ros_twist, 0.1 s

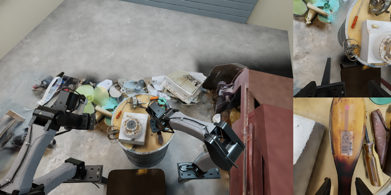R 227 -103 51, 25 12 -96, 18 -98 -7, 40. L 188 229 219, 28 -18 -94, -9 -98 16, 82. Camera -110 -46 925, 52 0 -86, -2 -100 -2

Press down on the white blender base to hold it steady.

right_twist: {linear: {x: -0.004, y: -0.012, z: 0.087}, angular: {x: 0.06, y: -0.12, z: -0.07}}
right_gripper: {position: 0.038}
left_twist: {linear: {x: 0.000, y: 0.000, z: 0.000}, angular: {x: 0.00, y: 0.00, z: 0.00}}
left_gripper: {position: 0.092}
